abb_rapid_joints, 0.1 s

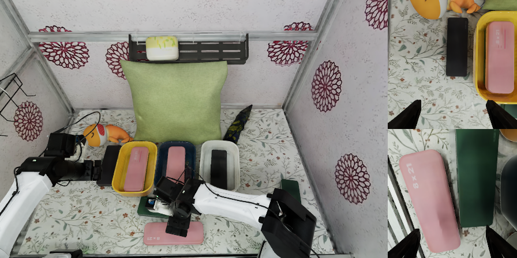R joints 61 92 62 -48 -3 -18, 152 -17 84, 7 20 -98, 98 -19 3, 86. L joints -1 69 59 -52 -2 -2, 291 301 171, 45 1 -89, 0 -100 -1, 86. Camera -108 -69 878, 64 -1 -77, -2 -100 0
T_ROB_R: MoveAbsJ [60.5,92.0,62.2,-47.9,-3.4,-17.9], vmax, fine, tool0;
T_ROB_R: g_MoveTo 85.8;
T_ROB_L: MoveAbsJ [-0.9,69.0,59.3,-51.7,-1.9,-1.8], vmax, fine, tool0;
T_ROB_L: g_MoveTo 85.8;

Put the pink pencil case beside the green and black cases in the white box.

T_ROB_R: MoveAbsJ [62.4,95.0,62.8,-46.9,-5.5,-21.2], vmax, fine, tool0;
T_ROB_R: g_MoveTo 85.9;
T_ROB_L: MoveAbsJ [3.6,66.6,57.4,-52.2,2.4,3.8], vmax, fine, tool0;
T_ROB_L: g_MoveTo 86.2;
